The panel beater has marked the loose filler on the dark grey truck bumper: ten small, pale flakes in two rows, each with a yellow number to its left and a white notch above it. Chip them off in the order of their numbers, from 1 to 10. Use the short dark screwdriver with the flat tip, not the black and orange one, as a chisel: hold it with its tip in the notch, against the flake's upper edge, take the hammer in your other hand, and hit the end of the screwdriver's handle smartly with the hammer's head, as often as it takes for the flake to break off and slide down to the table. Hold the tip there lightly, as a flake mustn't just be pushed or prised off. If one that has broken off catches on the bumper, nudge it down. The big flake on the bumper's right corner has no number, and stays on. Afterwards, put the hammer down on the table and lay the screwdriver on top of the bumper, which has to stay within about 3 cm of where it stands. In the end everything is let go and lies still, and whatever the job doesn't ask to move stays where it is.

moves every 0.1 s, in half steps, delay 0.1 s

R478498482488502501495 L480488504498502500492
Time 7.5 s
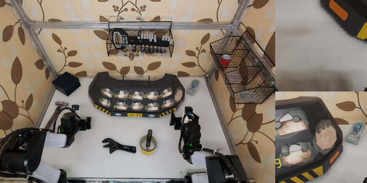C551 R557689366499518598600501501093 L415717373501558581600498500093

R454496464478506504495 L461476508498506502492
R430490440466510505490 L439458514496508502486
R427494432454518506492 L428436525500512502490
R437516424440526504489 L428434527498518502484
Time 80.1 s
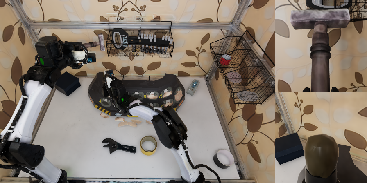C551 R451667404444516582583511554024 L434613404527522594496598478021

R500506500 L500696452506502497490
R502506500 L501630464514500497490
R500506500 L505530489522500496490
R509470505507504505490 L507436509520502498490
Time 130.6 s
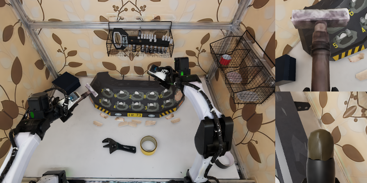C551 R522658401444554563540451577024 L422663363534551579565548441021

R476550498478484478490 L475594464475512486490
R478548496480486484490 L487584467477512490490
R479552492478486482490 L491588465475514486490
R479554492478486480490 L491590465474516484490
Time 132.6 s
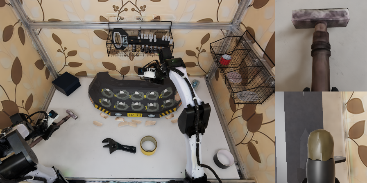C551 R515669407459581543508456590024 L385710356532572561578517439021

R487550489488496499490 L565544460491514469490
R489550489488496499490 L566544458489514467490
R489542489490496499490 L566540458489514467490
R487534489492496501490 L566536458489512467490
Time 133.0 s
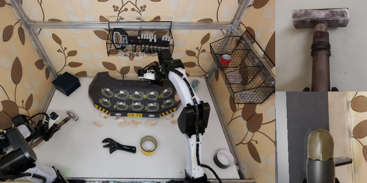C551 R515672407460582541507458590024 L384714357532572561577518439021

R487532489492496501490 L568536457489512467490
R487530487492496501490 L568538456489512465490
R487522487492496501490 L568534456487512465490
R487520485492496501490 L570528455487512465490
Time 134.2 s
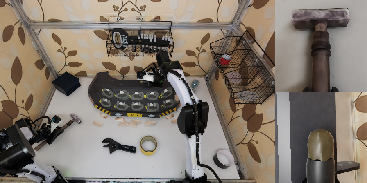C551 R514675406460582540506459591024 L389719354540570560575512436021

R497510492 L528502479491502485490
R499510492 L519500486493502489490
R499510494 L511498491495500492490
R501510494 L506498495
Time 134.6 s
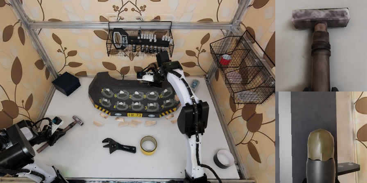C551 R514675406459582539506459591024 L392720352545569556575505434021

R501510494
R501510494
R503510494 L498498502
R503508494 L498498504
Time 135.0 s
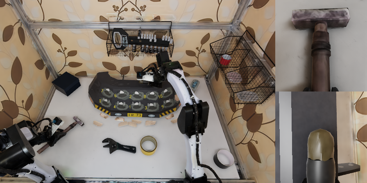C551 R514675406458582539506459591024 L393720351546569555575503434021

R501508494 L498498504
R501508494 L496498504
R501508494 L498498504
R504508496 L498498504
R504508496 L496498502
R502508498 L496498502
R502506498 L496498502
R502506498 L498498502
R502506498 L498498502
R502506498
R502506498
R502506498
R502506500
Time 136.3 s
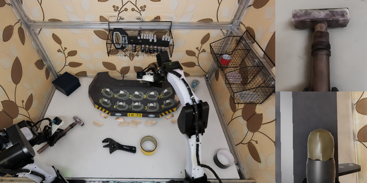C551 R513675406458582539506460591024 L393720351546569556575503434021

R502506500
R502506500
R502506502
R502506502
R502506502500500498514 L498498502500500502521
R502506502500500498507 L498498502500500502521
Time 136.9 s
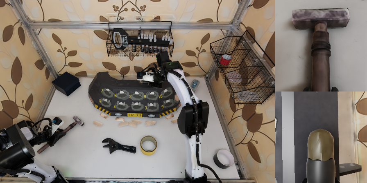C551 R513675406458582538506460591024 L393720351546569556575503434021

R502506502500500498505 L498500500500500502519
R502508498 L497516490492498503500
R502508502 L500524482486498503500
R502508502 L500524482486498503500
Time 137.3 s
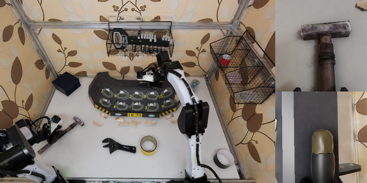C551 R513675406458582538506460591030 L393716354547565560575507434041

R502506502 L500524482486498503500
R502506502 L496512480488498501500
R502506502 L496498478490498501500
R502506502 L496482480494500499507
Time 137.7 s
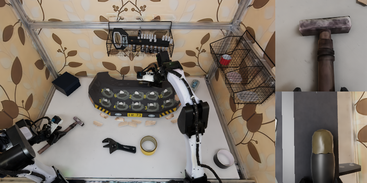C551 R513675406458582538506460591030 L392717352546568557575505434041

R502506502 L488466483498500502507
R502506502 L483450488502502504509
R502506502 L483440488502502504506
R502506502 L486434483502502502509
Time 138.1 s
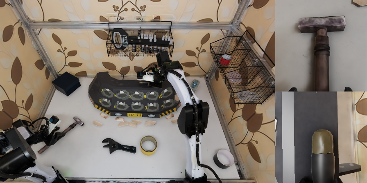C551 R513675406458582538506460591030 L391713350546569556576503435051

R502506502 L490436481500504500507
R502506502 L494440480
R502506502 L499458486
R502506502 L501466486500504498506
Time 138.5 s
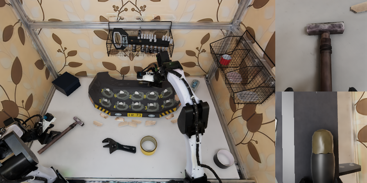C551 R513675406458582538506460591030 L388705348545569556576504435059

R502506502 L501468488502502500506
R502506502 L497464490
R502506502 L495462494
R502506502 L496464496
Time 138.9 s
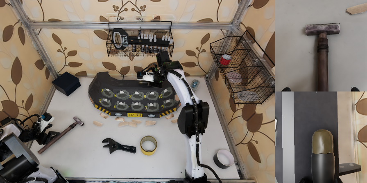C551 R513675406458582538506460591030 L388702347545570556576503435064

R502506502 L496468496
R502506502 L495468494
R502506502 L495470494
R502506502 L496474498
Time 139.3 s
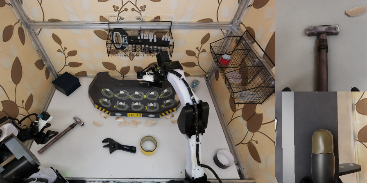C551 R513675406458582538506460591030 L388699346545570555576503435064

R502506502 L498480500
R502506502 L498484500
R502506502 L498484500
R502506502 L496484502
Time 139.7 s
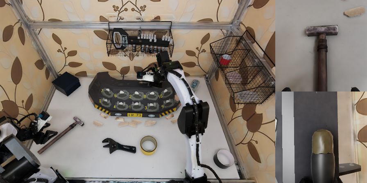C551 R513675406458582538506460591030 L388698345546570555576502435064

R502506502 L496484502
R502506502 L498486502
R502506502 L500490502
R502506502 L502494502
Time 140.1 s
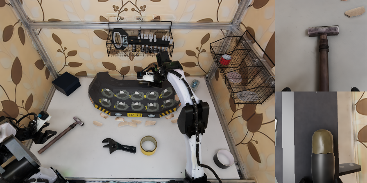C551 R513675406458582538506460591030 L387697345545570556575504434064

R502506502 L500496502
R502506502
R502506502
R502506502
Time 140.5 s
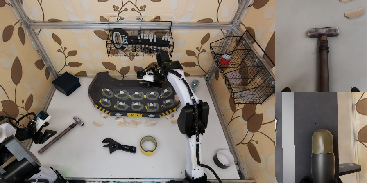C551 R513675406458582538506460591030 L387696346545569557575505434064

R502506502
R502506502
R502490498500500498528
R502474496500500498528
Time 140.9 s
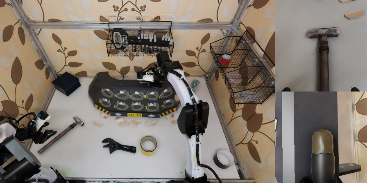C551 R513675406458582539506459591036 L387696346545569557575505434064

R500460482498500498519
R499448472498500498505
R498420454502500500507
R490378453514500505505
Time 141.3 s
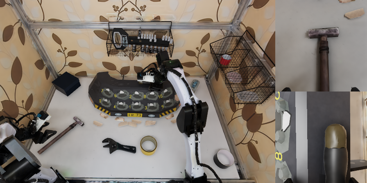C551 R515676401461587530505469595062 L387696346545569557575505434064

R485352449523500508506
R487356467529500509500
R489340463533502511500
R490354483537502513500
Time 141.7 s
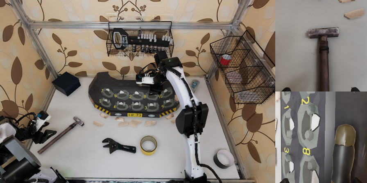C551 R514672393464590523503476597069 L387696346545569557575505434064

R491370493537502513500
R490386505538502515500
R491396513536502515500
R491400515535502513500
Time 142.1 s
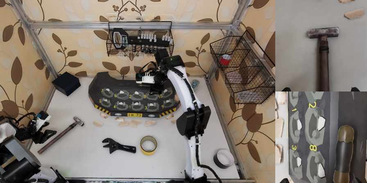C551 R514667389464590524503476597069 L387696346545569557575505434064

R489400515535502513500
R489404515535500513500
R491416515531500511500
R493442515523500510500
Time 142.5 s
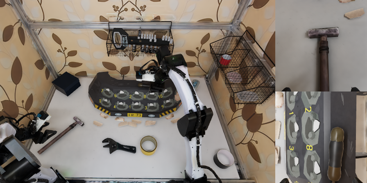C551 R514660389462587531504469595069 L387696346545569557575505434064

R493474515513500507500
R493500513
R495510507
R496512502
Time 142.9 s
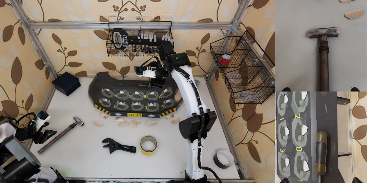C551 R513653391459583539506460591069 L387696346545569557575505434064

R496514502
R498514500
R498514500
R498514500
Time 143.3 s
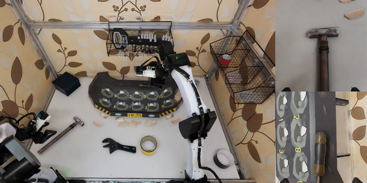C551 R513653391458582539506459591069 L387696346545569557575505434064

R500514500
R500514500
R500510502
R500506502
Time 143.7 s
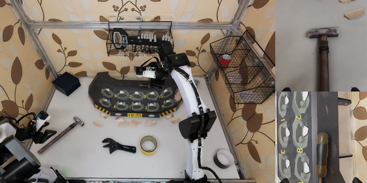C551 R513654391458583538506461592069 L387696346545569557575505434064

hold
hold
hold
hold
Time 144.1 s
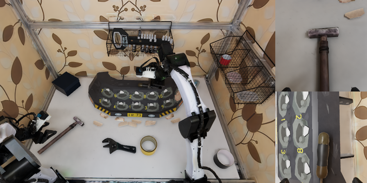C551 R513655391459583537506462592069 L387696346545569557575505434064

hold
hold
hold
hold
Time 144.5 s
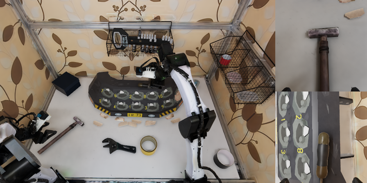C551 R513655391459583537506462592069 L387696346545569557575505434064

hold
hold
hold
hold
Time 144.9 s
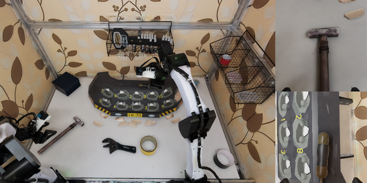C551 R513655391459583537506462592069 L387696346545569557575505434064

hold
hold
hold
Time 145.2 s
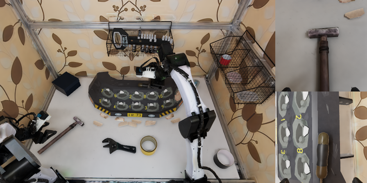C551 R513655391459583537506462592069 L387696346545569557575505434064

hold
hold
hold
hold
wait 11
done
